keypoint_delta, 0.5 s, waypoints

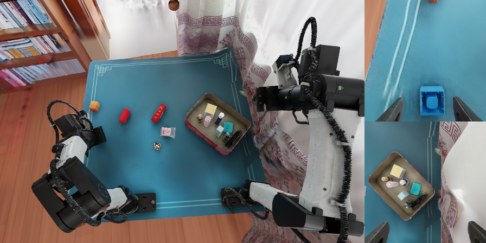R 269 510 291, -6 89 45, 100 3 7, 94. L -389 776 261, -15 90 41, 94 0 34, 61. Camera 816, -1 92 39, 100 1 0

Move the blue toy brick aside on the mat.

R500500500 L504518503505501498497502494
